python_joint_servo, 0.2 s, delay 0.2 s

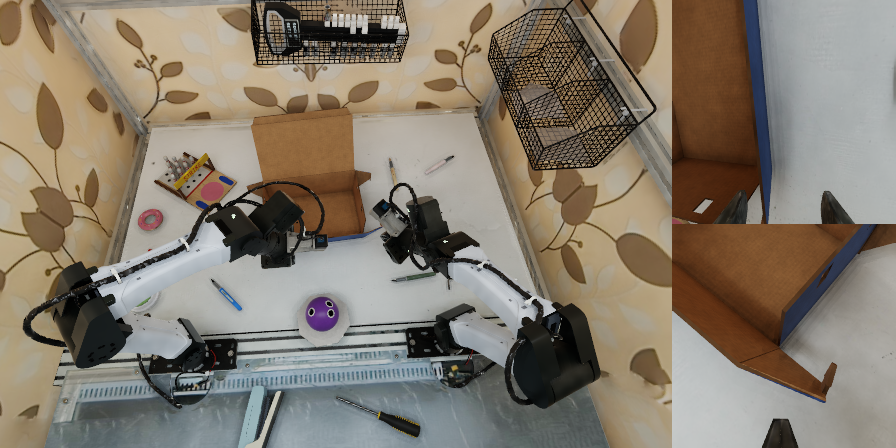R joints 20 59 30 -21 -14 -19, 247 -172 87, 49 44 -75, 69 -72 2, 0. L joints -51 81 63 -51 -6 41, 211 66 132, 30 -22 -93, -95 0 -30, 44. Camera -141 -33 889, 48 -2 -88, -6 -100 -1
right.servo_j([0.348, 1.034, 0.520, -0.374, -0.244, -0.334])
right.gripper.move(0.000)
left.servo_j([-0.896, 1.406, 1.096, -0.883, -0.096, 0.722])
left.gripper.move(0.044)

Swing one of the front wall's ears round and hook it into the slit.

right.servo_j([0.349, 1.036, 0.498, -0.374, -0.256, -0.334])
right.gripper.move(0.001)
left.servo_j([-0.921, 1.349, 0.992, -0.755, -0.131, 0.669])
